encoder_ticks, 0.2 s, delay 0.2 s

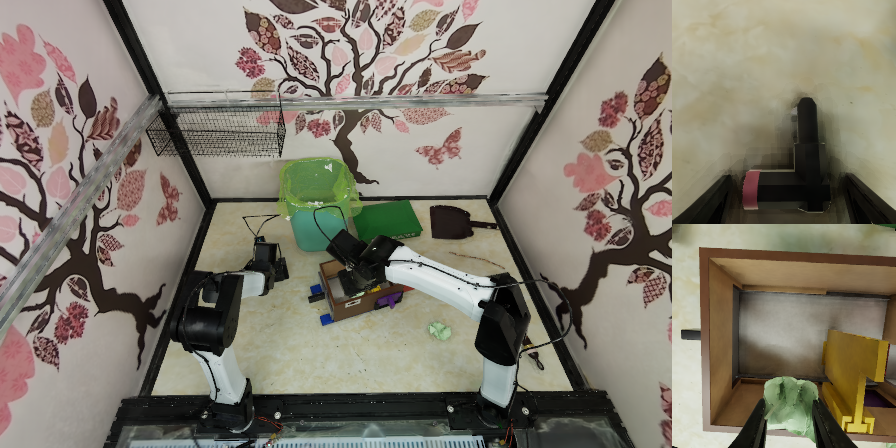R joints 52 109 97 -61 9 29, 285 13 146, 30 12 -95, 36 -93 0, 33. L joints -7 104 47 6 -12 -16, 418 290 16, 63 15 -76, 22 -98 -1, 81. Camera -124 62 889, 64 0 -76, -2 -100 -1
2641,3287,3152,1350,2156,2383,33,1968,3235,2584,2113,1912,1864,81

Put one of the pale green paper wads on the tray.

2642,3331,3223,1340,2189,2414,0,1968,3235,2584,2113,1911,1864,82
